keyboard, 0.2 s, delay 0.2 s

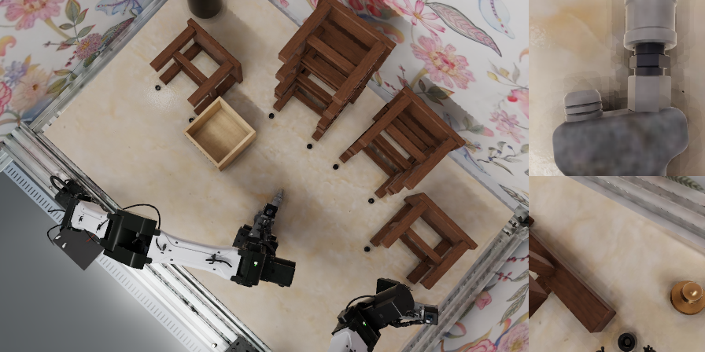R 353 1088 -157, 70 70 14, -5 24 -97, 24. L -13 1123 -6, 10 91 40, 93 6 -37, 40. Camera 1146, 0 99 13, 100 0 0

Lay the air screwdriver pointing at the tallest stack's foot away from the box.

R> a1 r2 s1 x1 L> d10 r2 s4 i1 e8 j1 x40
